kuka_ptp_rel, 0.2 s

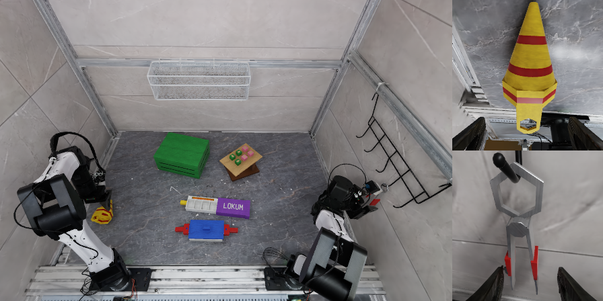R joints -30 70 26 26 51 14, 213 -582 186, 13 -97 -19, -99 -13 0, 55. L joints 27 105 81 -85 -7 19, 225 445 97, -34 -4 -94, 12 -99 -1, 87. Camera -138 -54 877, 65 -1 -76, -1 -100 1

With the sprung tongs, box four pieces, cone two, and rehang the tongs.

R: PTP_REL {A1 -0.59, A2 0.63, A3 0.37, A4 0.32, A5 -0.70, A6 -0.19}
R: GRIP(54.7)
L: GRIP(88.0)
